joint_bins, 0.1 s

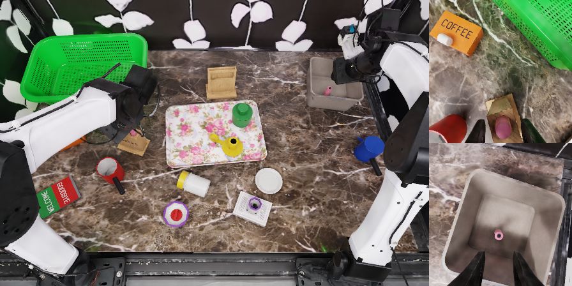R joints -9 122 105 -44 -4 -17, 524 -382 123, 48 -1 -88, 11 -99 8, 31. L joints -25 102 72 -51 -34 -75, 363 256 103, 32 45 -83, 83 -56 1, 39. Camera -3 -2 719, 45 -1 -89, 0 -100 1

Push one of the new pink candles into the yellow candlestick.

128 128 128 128 128 128 88 128 128 128 128 128 128 11
